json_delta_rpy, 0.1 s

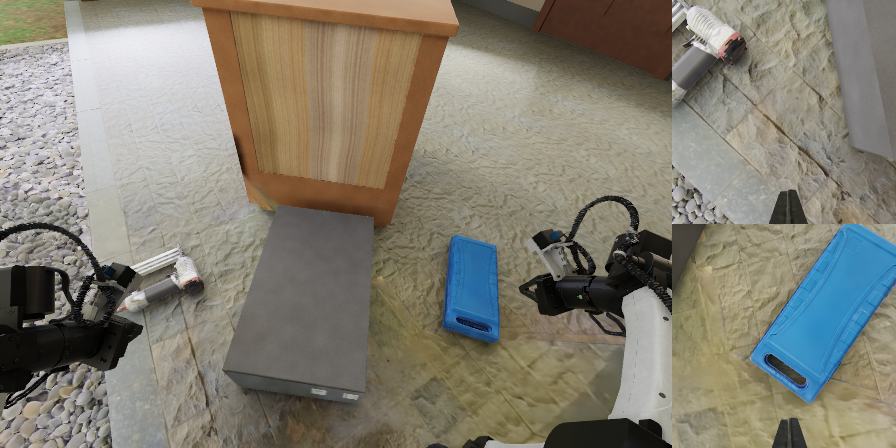R 297 -441 256, 49 19 -85, 27 -96 -6, 0. L 223 311 250, 46 -21 -86, -31 -95 6, 0. Camera 27 -6 789, 63 -7 -77, -3 -100 6

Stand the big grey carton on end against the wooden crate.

{"right": {"position": {"x": 1.8, "y": 8.0, "z": -6.3}, "rotation": {"roll": 0.4, "pitch": -1.2, "yaw": 2.6}}, "left": {"position": {"x": -8.9, "y": -6.7, "z": -9.6}, "rotation": {"roll": -0.8, "pitch": -0.3, "yaw": -2.6}}}
